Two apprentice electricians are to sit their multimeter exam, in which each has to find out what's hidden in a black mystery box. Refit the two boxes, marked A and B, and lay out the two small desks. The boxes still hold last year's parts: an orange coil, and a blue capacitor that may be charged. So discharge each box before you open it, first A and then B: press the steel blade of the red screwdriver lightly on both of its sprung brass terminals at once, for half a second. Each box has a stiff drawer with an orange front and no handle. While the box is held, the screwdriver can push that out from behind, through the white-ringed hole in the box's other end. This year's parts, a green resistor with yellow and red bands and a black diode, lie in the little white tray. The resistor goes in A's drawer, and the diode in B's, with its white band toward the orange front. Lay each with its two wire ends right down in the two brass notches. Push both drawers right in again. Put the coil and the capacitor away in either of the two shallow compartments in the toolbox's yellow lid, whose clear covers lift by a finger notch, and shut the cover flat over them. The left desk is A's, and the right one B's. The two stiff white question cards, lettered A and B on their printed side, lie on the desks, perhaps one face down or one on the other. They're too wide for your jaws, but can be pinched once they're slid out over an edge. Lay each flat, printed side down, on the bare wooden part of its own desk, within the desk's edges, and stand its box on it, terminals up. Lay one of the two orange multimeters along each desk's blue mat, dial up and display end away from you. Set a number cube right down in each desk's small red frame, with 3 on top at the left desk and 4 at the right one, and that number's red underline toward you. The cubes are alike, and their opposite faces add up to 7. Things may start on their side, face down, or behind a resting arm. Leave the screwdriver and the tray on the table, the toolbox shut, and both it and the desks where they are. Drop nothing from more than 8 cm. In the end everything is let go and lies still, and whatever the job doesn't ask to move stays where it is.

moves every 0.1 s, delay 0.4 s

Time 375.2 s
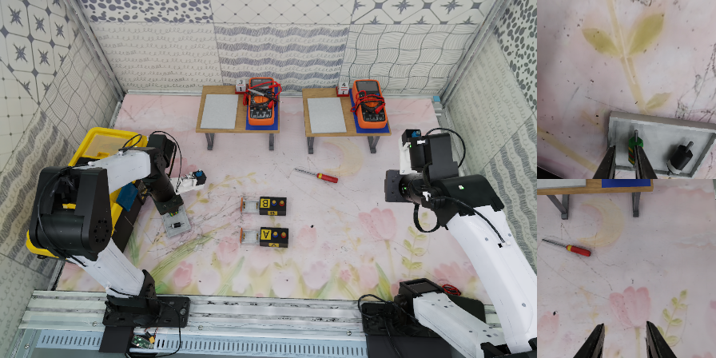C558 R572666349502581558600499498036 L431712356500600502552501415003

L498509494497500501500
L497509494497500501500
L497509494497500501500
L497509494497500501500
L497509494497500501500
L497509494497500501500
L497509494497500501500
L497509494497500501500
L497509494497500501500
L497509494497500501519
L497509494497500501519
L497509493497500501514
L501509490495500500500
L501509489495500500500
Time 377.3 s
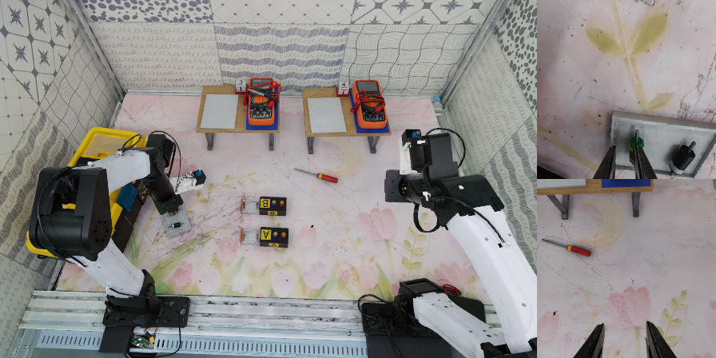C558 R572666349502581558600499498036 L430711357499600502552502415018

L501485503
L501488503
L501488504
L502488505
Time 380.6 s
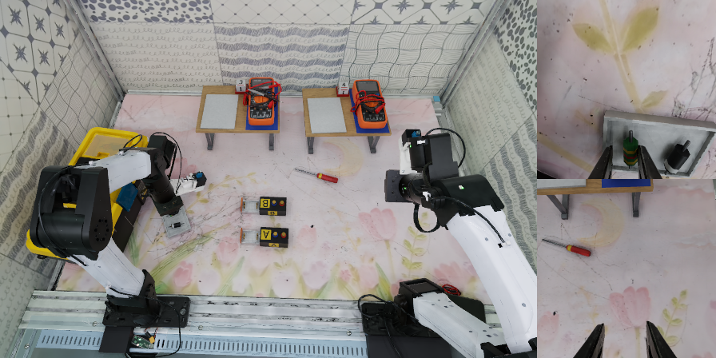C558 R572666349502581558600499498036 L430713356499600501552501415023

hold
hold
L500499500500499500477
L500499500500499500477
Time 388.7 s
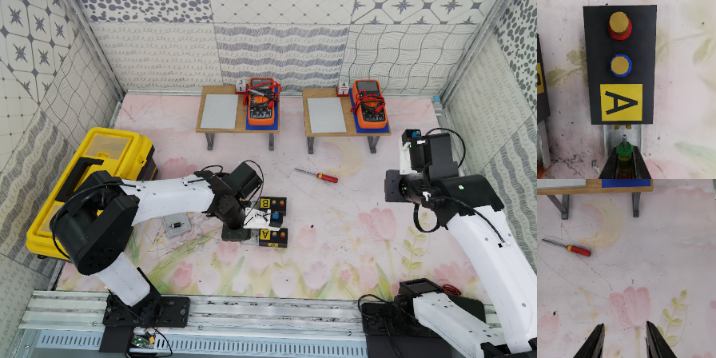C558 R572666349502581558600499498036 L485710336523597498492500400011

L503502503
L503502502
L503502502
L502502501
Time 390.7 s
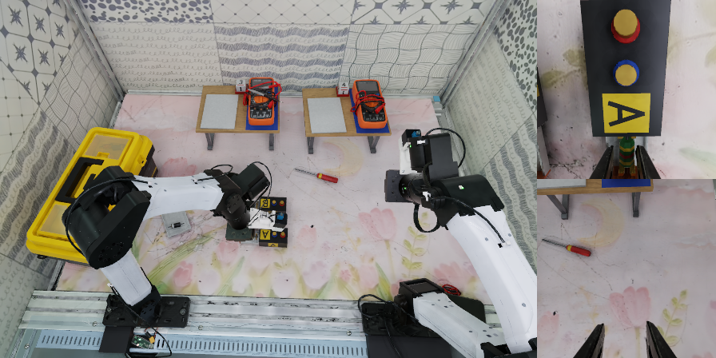C558 R572666349502581558600499498036 L486711337518598498494499400021

L497471503502500497500
L497479502
L497485501
L499490501
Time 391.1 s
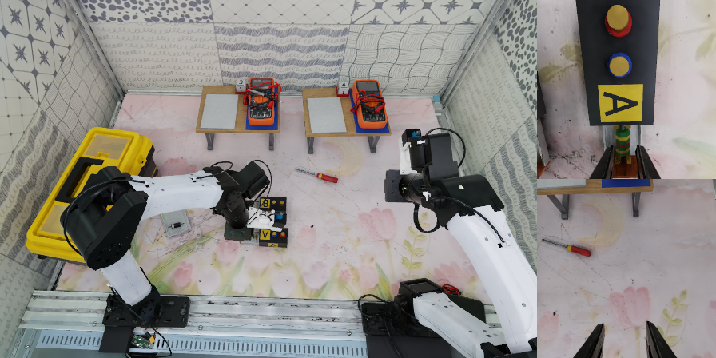C558 R572666349502581558600499498036 L485707337517598497494498400021

L500491502
L501491503502499498500
L501490503502499497500
L502491503502499497500
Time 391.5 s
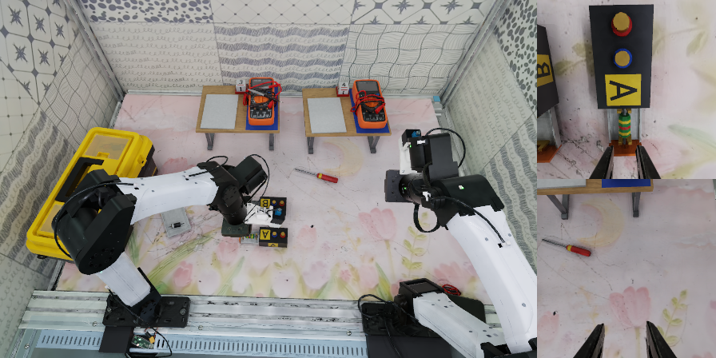C558 R572666349502581558600499498036 L484705336517599497493498400021

L502493503
L502497501
hold
hold
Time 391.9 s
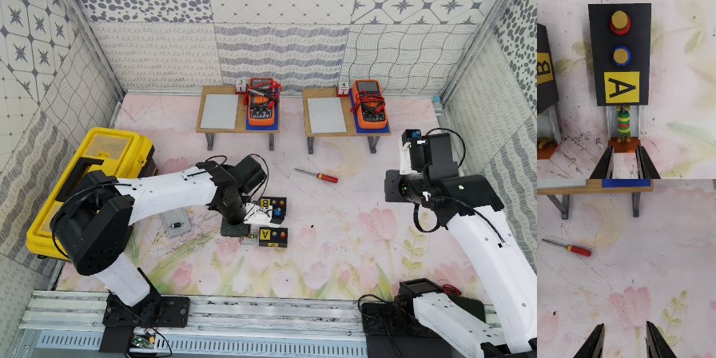C558 R572666349502581558600499498036 L484703337518598498493499400021

hold
L474503502499495503500
L448505506499491506500
L425508507498487509500
L416511503497487512500
L417513502497489513500
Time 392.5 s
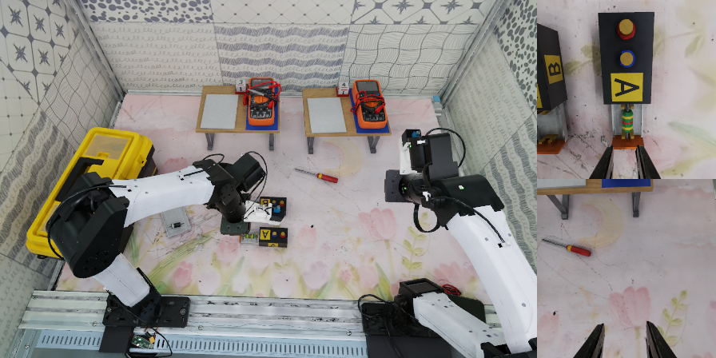C558 R572666349502581558600499498036 L484702338520598499495500400021

L417513501497490514500
L427512499497493513500
L436510498497495512500
L453509496497498510500
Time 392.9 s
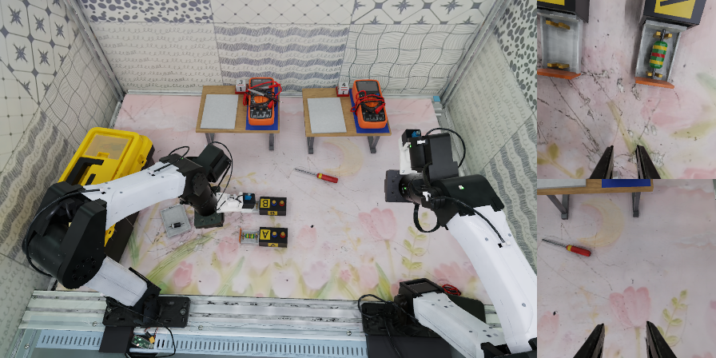C558 R572666349502581558600499498036 L456703344512599502517500401021

L463508495497500508500
L477507492497501506500
L487507491496502505500
L493507490496503504500
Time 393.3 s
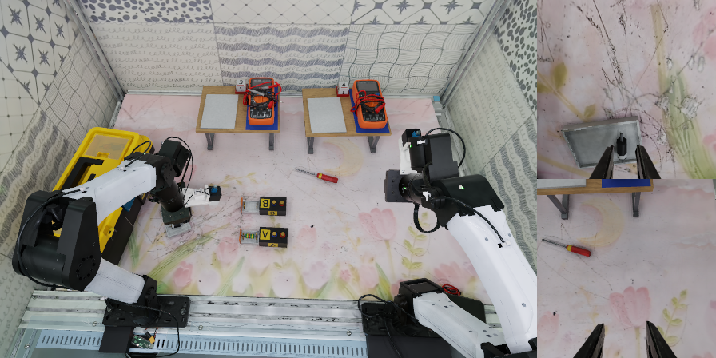C558 R572666349502581558600499498036 L439704347504600503527501404021

L495507490496502503500
L496507490496502503500
L496507490496501503500
L496506491497501503500
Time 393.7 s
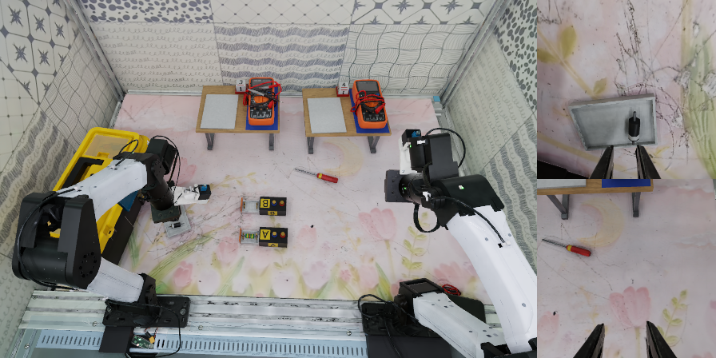C558 R572666349502581558600499498036 L435704348502600503528502404021

L497504494498501502500
L499502497
hold
hold
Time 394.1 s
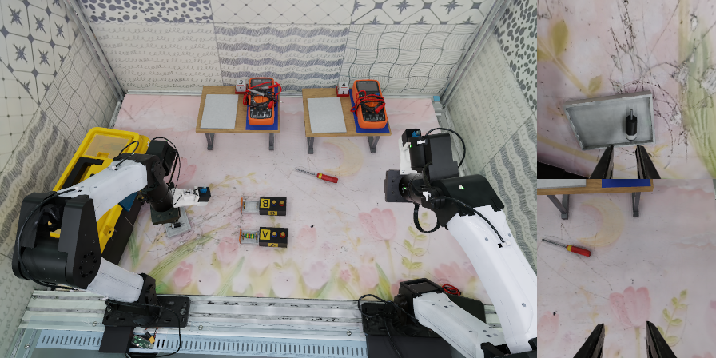C558 R572666349502581558600499498036 L434705346500600501527501404021

hold
L502511500
L503521500
L503525501
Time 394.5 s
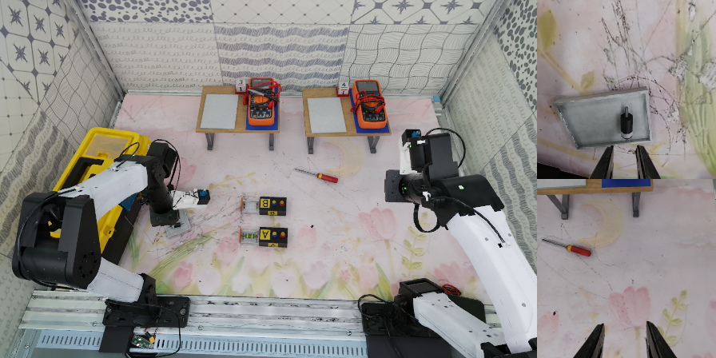C558 R572666349502581558600499498036 L433706346499600500526501403021

L502523505
L503513509503500499500
L502509508503500499500
L502509507
L503509506
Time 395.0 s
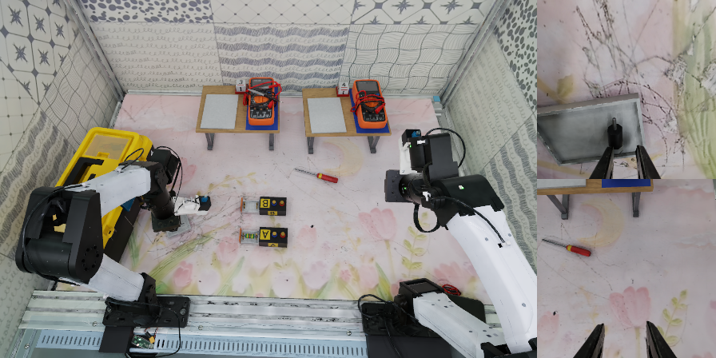C558 R572666349502581558600499498036 L433711343498600497526497403021

L503504506
L502502506
L502501504
L502500502
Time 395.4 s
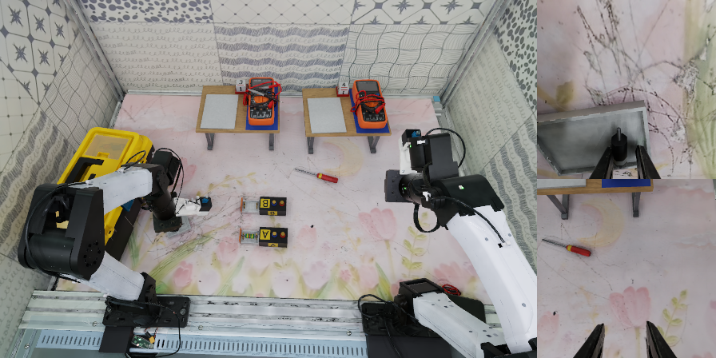C558 R572666349502581558600499498036 L433714344498600498526499403021

hold
hold
L501500500500499499479
L501500500500500500479
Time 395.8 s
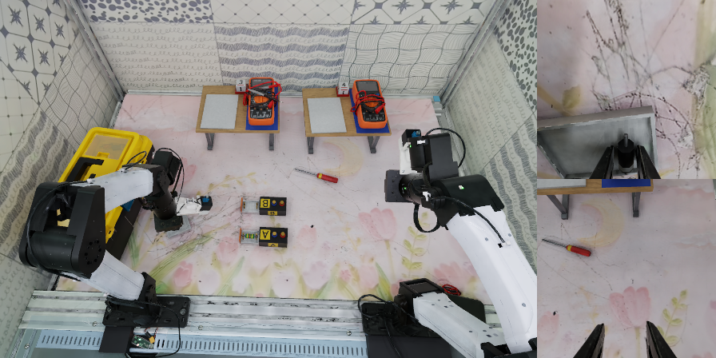C558 R572666349502581558600499498036 L433714346498600500526501403021

L501500500500500500489
L500500500500500500489
L500500500500500500489
hold
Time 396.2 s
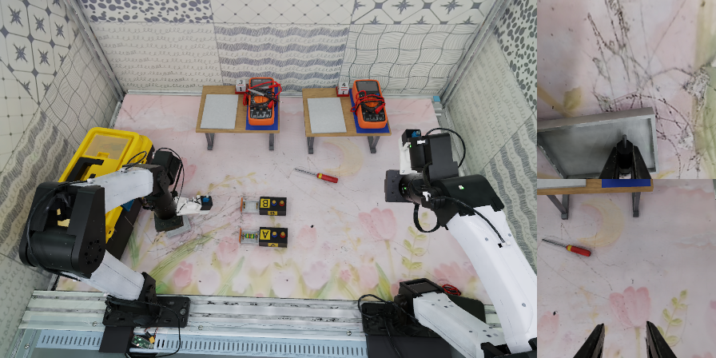C558 R572666349502581558600499498036 L434714346499600500526500403011

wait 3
L501494500
L501487500
L501480500
L500474501
L507465505502501499490
L514459505501502497490
L538470511501506494490
L557483515501508490490
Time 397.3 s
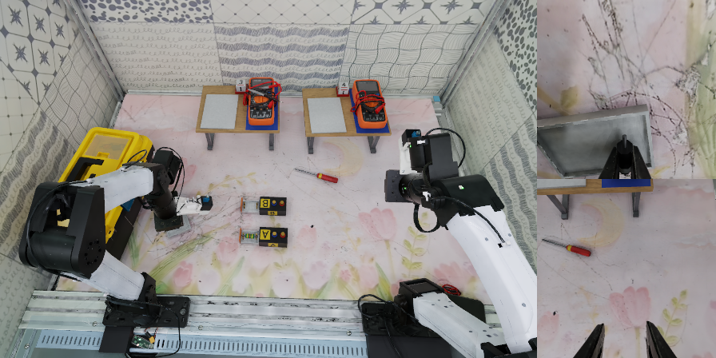C558 R572666349502581558600499498036 L434711345499600499526499403011

L571496517500511488490
L574502520499510487490
L575501527502509486490
L577498531504509485490
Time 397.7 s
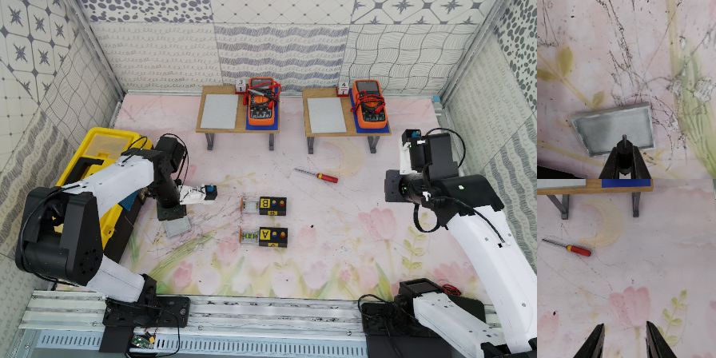C558 R572666349502581558600499498036 L447703349505600501515500401011

L569497529504508485490
L561496525504507487490
L546496519503505489490
L536495516503504491490
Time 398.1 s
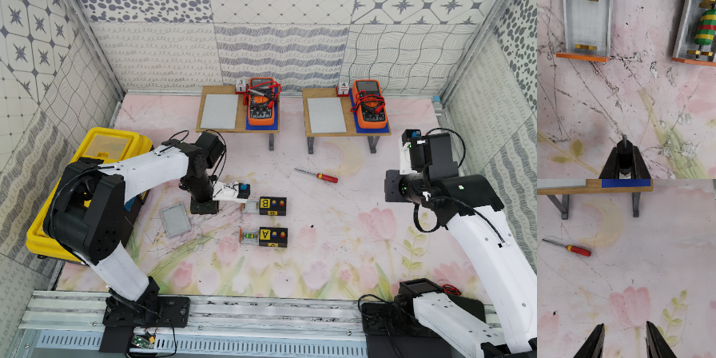C558 R572666349502581558600499498036 L467705354515599498503497400011

L523495512502502494490
L513495509502501496490
L508495507502500497490
L506495505501500497490
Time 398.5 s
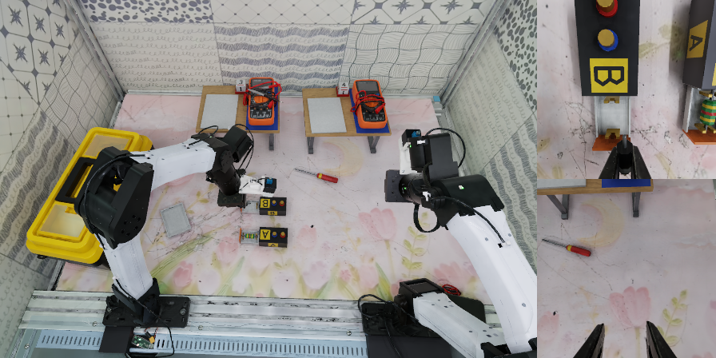C558 R572666349502581558600499498036 L483706358524597497494498400011

L505495505
L505495505
L504496505
L503498504
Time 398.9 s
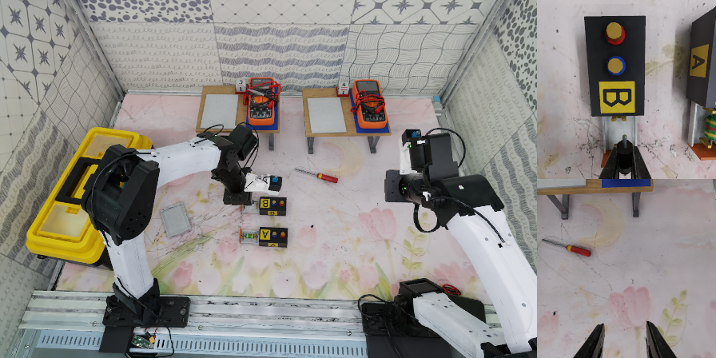C558 R572666349502581558600499498036 L485706359526597497493498400011

L501499503
hold
hold
hold
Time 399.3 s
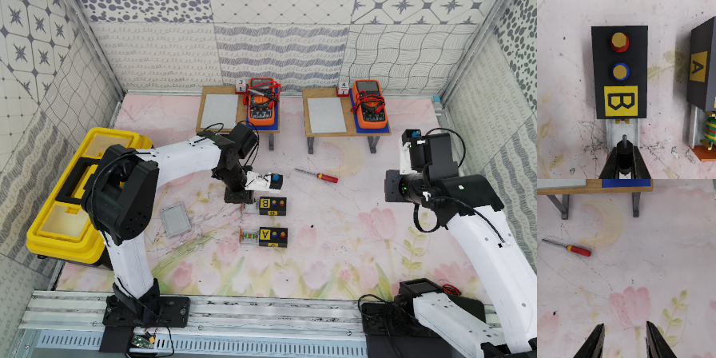C558 R572666349502581558600499498036 L486705360528596498493499400011

L498506501500499500490
L497511502500498500490
L497514501
L496516498
L495514497
L495510496
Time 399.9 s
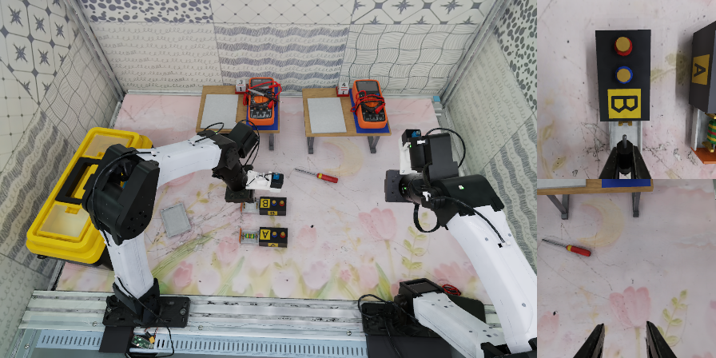C558 R572666349502581558600499498036 L487705361529596498493500400011

L495507496
L495506495
L495506495
L495506495
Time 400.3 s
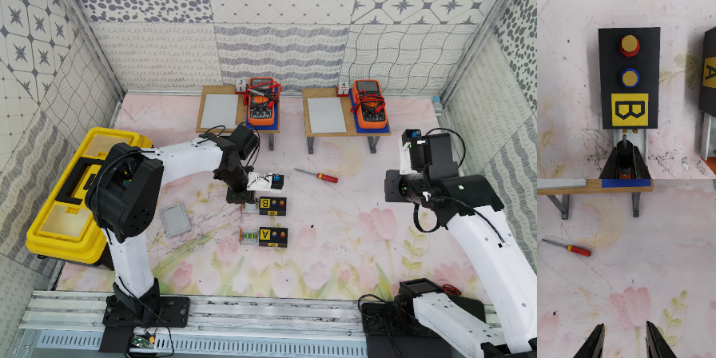C558 R572666349502581558600499498036 L487708361529596499494501400011

L496504496
L497502497
hold
hold
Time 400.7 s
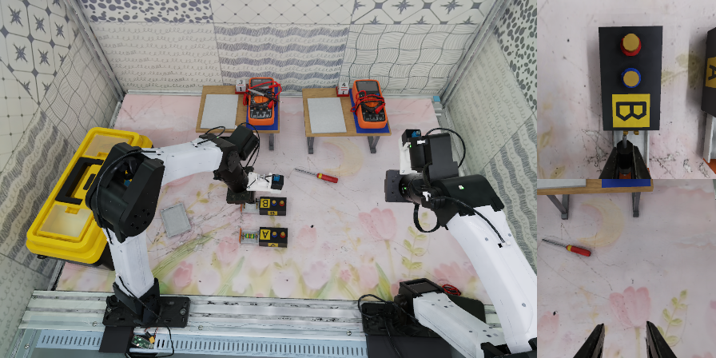C558 R572666349502581558600499498036 L487709361528596498494500400011

hold
hold
L498499500
L497499501
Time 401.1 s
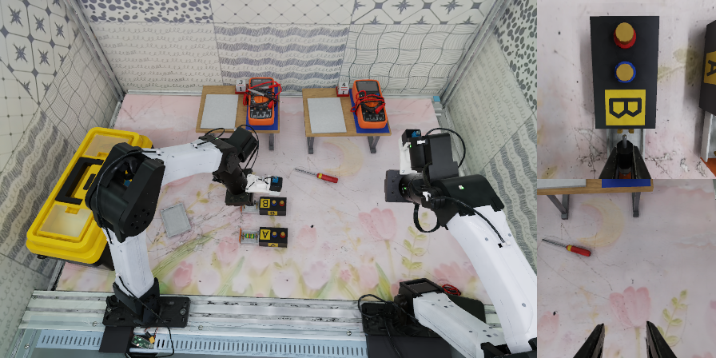C558 R572666349502581558600499498036 L486709360528596498494499400011

L496499501
L495499501
L497499500
L498498499
L499497500
L499497500
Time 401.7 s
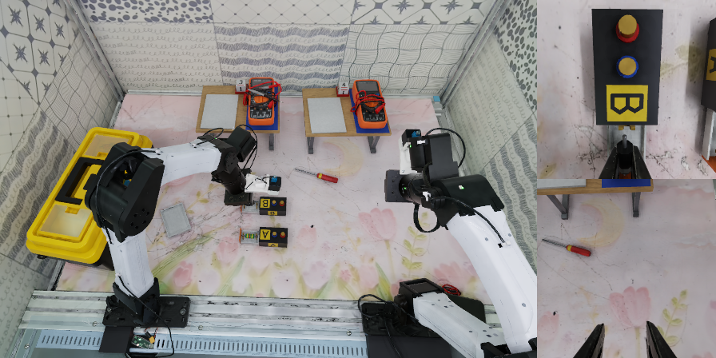C558 R572666349502581558600499498036 L485710361528596497496499400011

L499497500
L499497500
L499497500
L499497500
L499497500
L499497501
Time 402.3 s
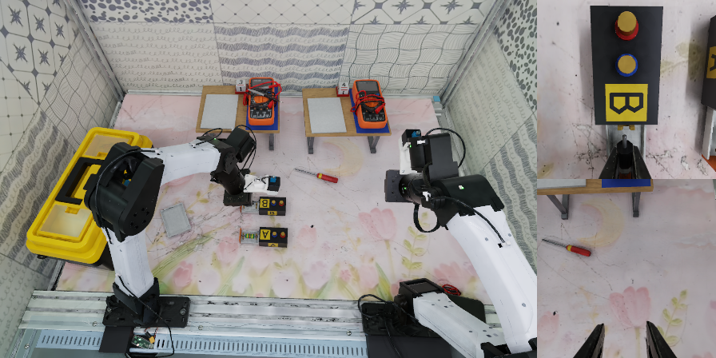C558 R572666349502581558600499498036 L485710360528596497496498400011

L500497501
L500497501
L500498501
hold
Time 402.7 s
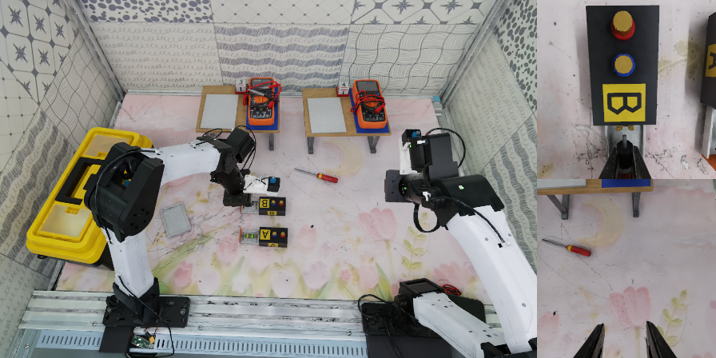C558 R572666349502581558600499498036 L485710360528596497494499400011

hold
hold
L501502500500500504490
L503505499500501506490
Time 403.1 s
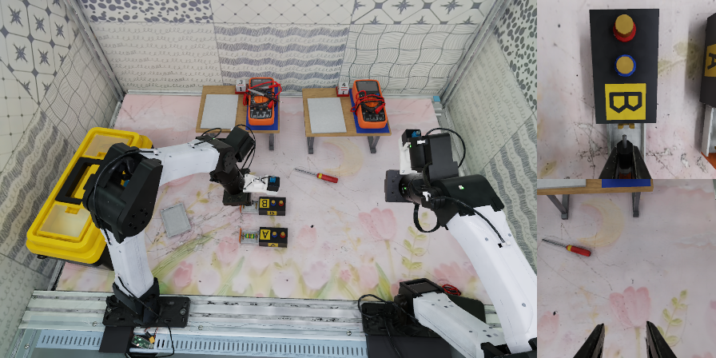C558 R572666349502581558600499498036 L485709360528596498494499400011

L503507500500500508490
L503509501500500509490
L503510501499499507490
L501511501498499506490
L501510500498499504490
L502508501498499503490
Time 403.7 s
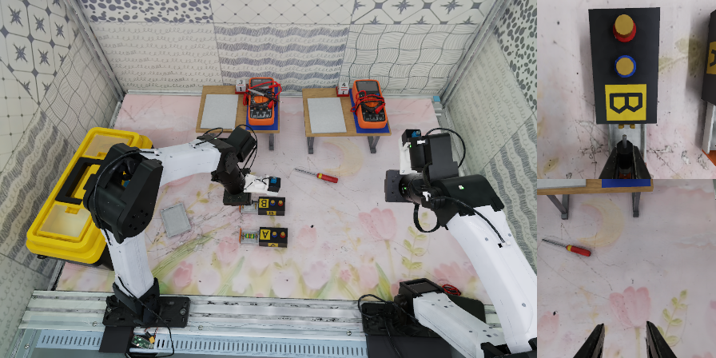C558 R572666349502581558600499498036 L485709361524597500493501400011

L503507500
L503507500
L503507500
L501504499
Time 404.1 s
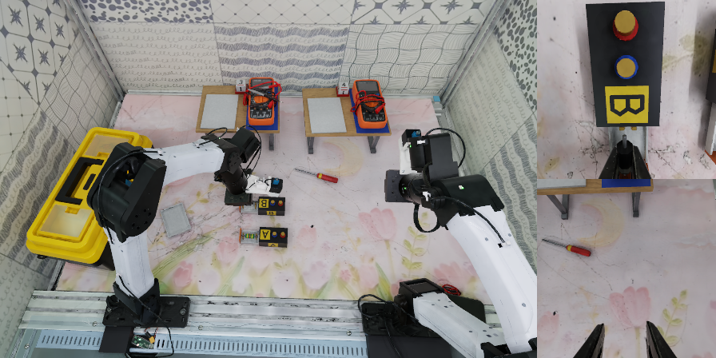C558 R572666349502581558600499498036 L484710361521598500494501400011

L501503499
L501501499
L501501499
hold
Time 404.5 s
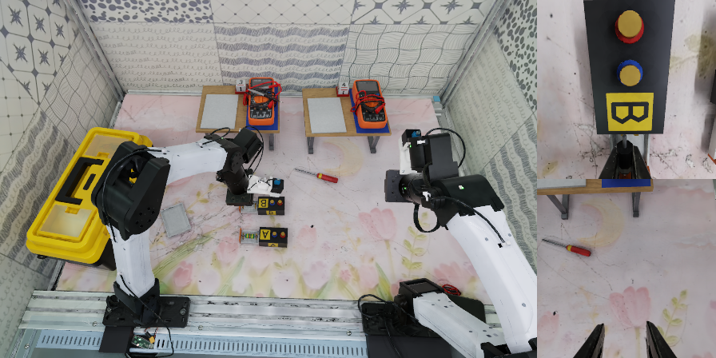C558 R572666349502581558600499498036 L485711361519598499495500400011

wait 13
L501501499500500500514
L501501499500500500510
L501501499500500500508
L498497502
L497496503
L497496503
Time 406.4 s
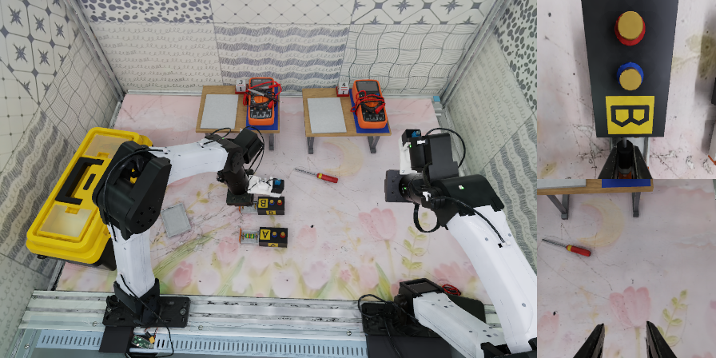C558 R572666349502581558600499498036 L485712360519598498494499400021

L498496503
L498496502
L496489502
L494483503
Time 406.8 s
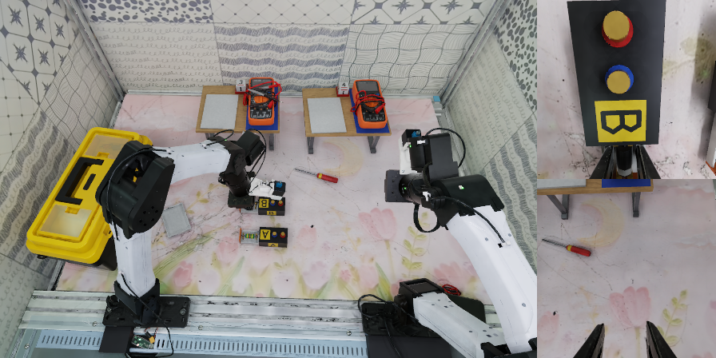C558 R572666349502581558600499498036 L485712360519598497493498400021

L494477503
L494474503
L495473503
L496473503
L496479503
L498485502
L498490502
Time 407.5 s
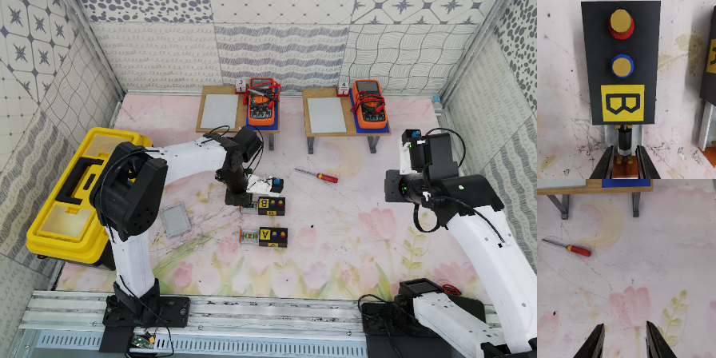C558 R572666349502581558600499498036 L484707360519598498495499400021

L499492503
L500492504
L500492504
L500492504
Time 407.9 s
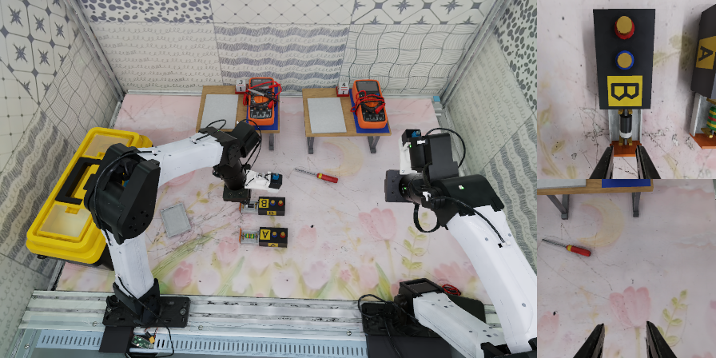C558 R572666349502581558600499498036 L483704360519598497495498400021

L500494503
L500497502
hold
hold
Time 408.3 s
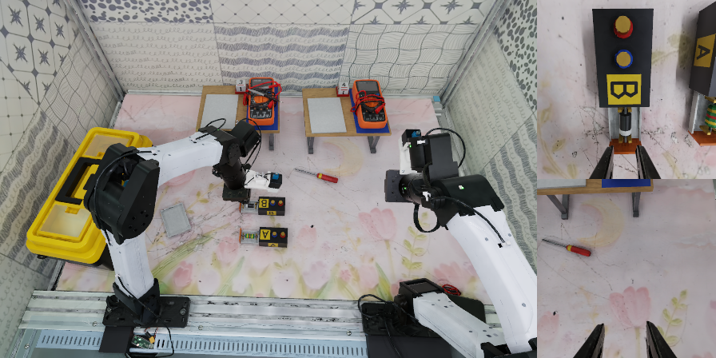C558 R572666349502581558600499498036 L483703361519598498494499400021

hold
R473513503503482504530 L495502499500499486479
R447526507507465507530 L490503499500500472479
R423537510510450510516 L487503497499500461492
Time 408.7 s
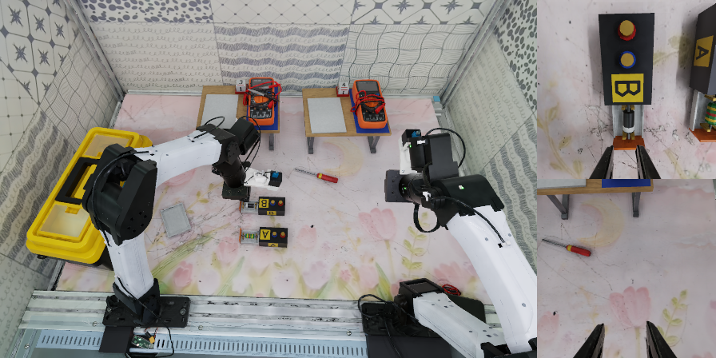C558 R572666349502581558600499498036 L483702361519598499494500400021

R412535513514443512500 L494501500501502455500
R410527518517442515500 L504499501503504452500
R410523519519442516500 L506496500504506451500
R417516517519447516500 L505493499504506450500
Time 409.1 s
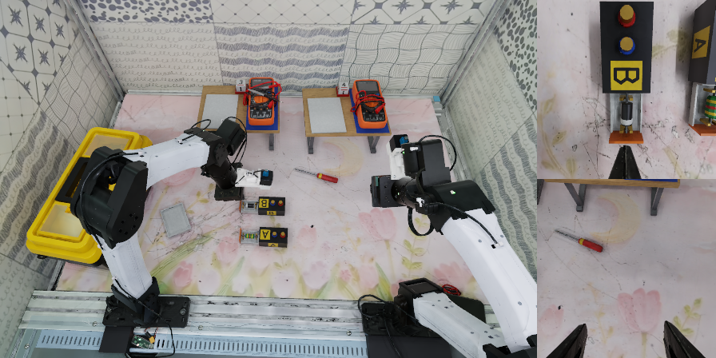C558 R559678349481581556596504528065 L475704360540592497500497400000

R423511513519450516500 L503494498504505449500
R431507510519454516500 L506498494502506462500
R436507507517457515500 L509497491501505475500
R439504508517459515500 L511493493502505485500
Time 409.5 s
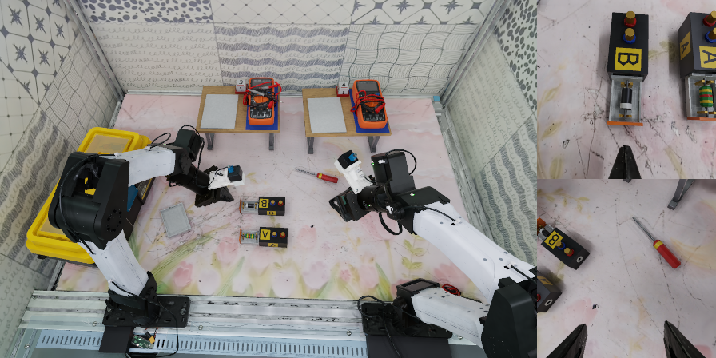C558 R539691353449574543573511568065 L472704362571571498500497400000

R440501508516460515500 L510496493501504490500
R449500505514465514500 L508500492499503493500
R457501500511470512500 L507502492498502495500
R473498495508479509500 L505504492497501496500
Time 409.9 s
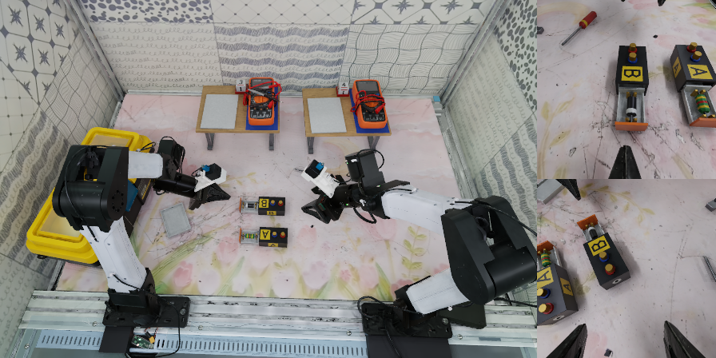C558 R521700356428565524539510592065 L471703363587549498498500400000

R484496494505487507500 L503505493496501498500
R492495493502492505500 L501504497
R494496495501494504500 L500502499
R495497495500495504500
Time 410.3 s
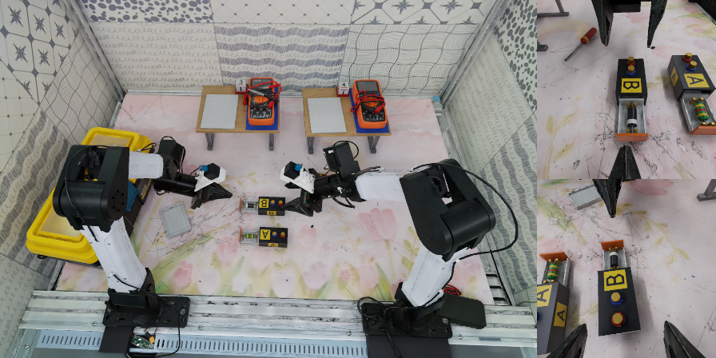C558 R508702360418556508510500600065 L472702361590544497496501400000

R495498495499496503500
R496499496499497503500
R497500497
R498500498
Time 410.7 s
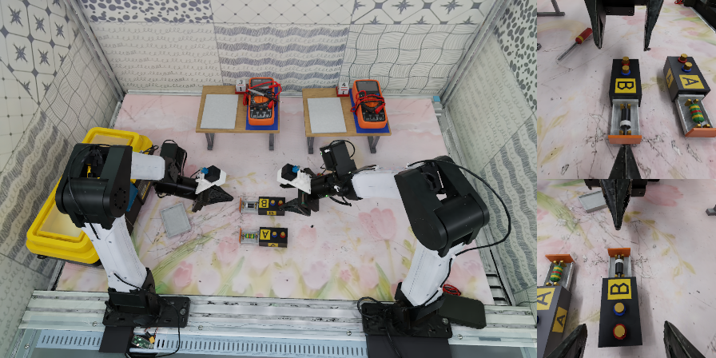C558 R508702360416555507507498600065 L473703361590543496496499400000

hold
hold
L500500502
hold
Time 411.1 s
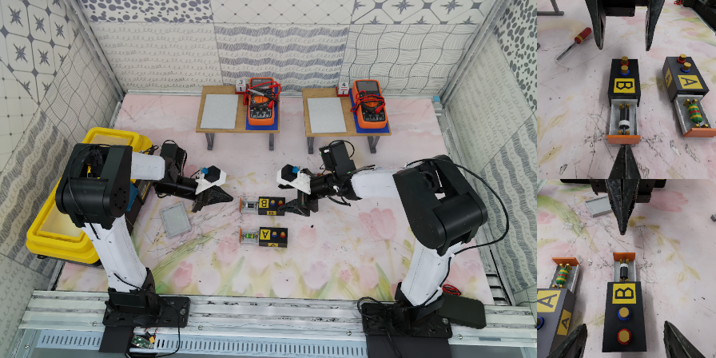C558 R507701359415552504504499600065 L473703360590543495496498400000

hold
hold
R497510500
R494519500500499499500
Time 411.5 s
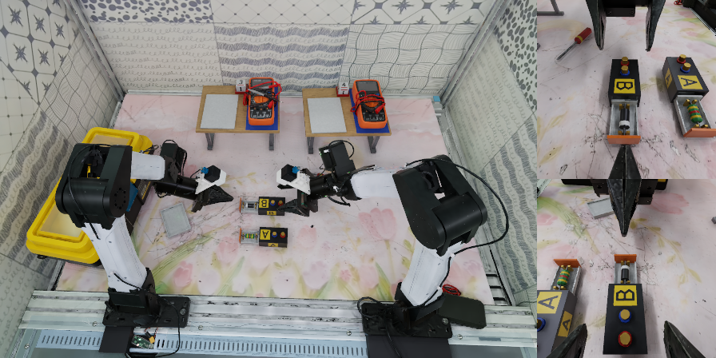C558 R506701359415552504504499600065 L473703360590543495496498400000

R491527500
R491528500
R491523502
R492519504
R496513504
R500508504
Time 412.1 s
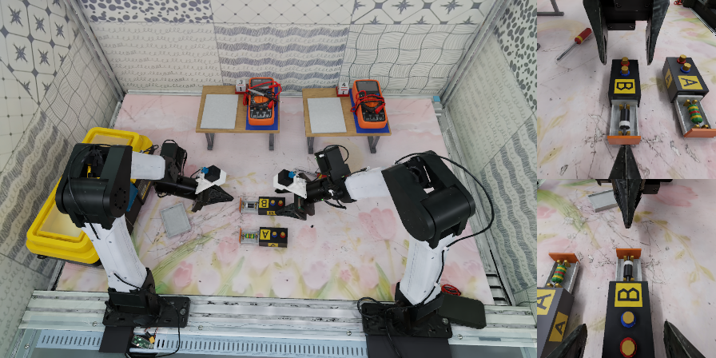C558 R503709358415552500501500600065 L473703360590543495496498400000

R502503504
R503503503500503498500
R504504502499502498500
R504504501499502498500
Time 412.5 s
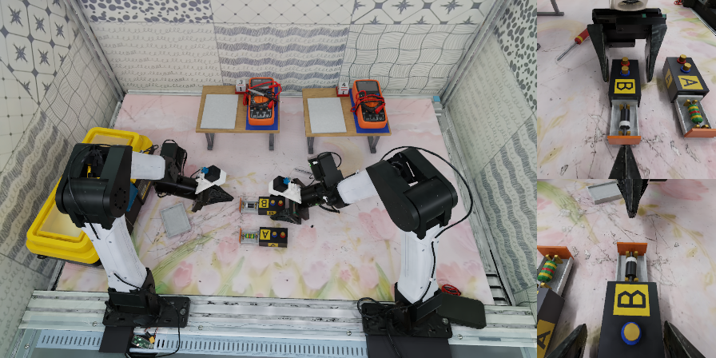C558 R501713358414551501500499600065 L473703360590543495496499400000

R503504501
R503503500
R503503499499501499460
R502502499499500499460
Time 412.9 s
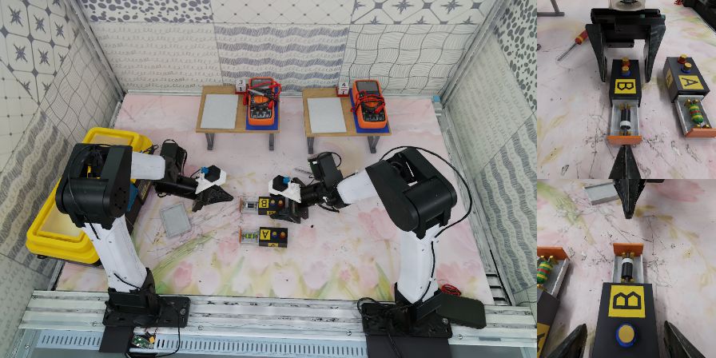C558 R501713359414552502501498600065 L473703361590543495496499400000

R501501499499500500460
R501501499499500500460
R501501499499500500460
R501501499499500500460
